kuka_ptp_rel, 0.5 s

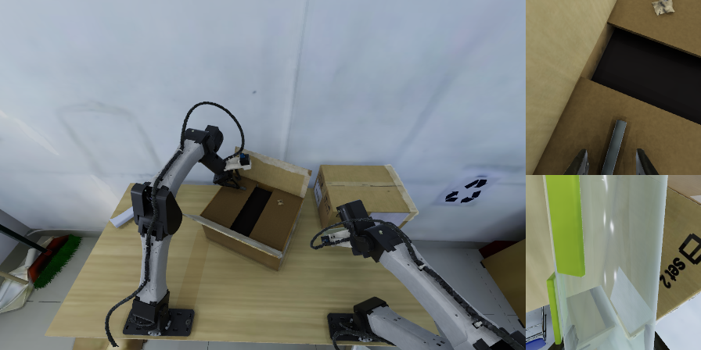R joints 21 58 48 -57 33 -81, 235 -318 162, 51 -39 -77, 86 19 47, 53. L joints -14 127 129 -82 36 73, 418 102 191, -2 -61 -79, -100 1 1, 39. Camera -109 11 810, 68 0 -74, 2 -100 2

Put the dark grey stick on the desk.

R: PTP_REL {A1 6.56, A2 4.94, A3 -4.41, A4 0.98, A5 16.67, A6 -4.07}
R: GRIP(38.4)
L: GRIP(40.0)
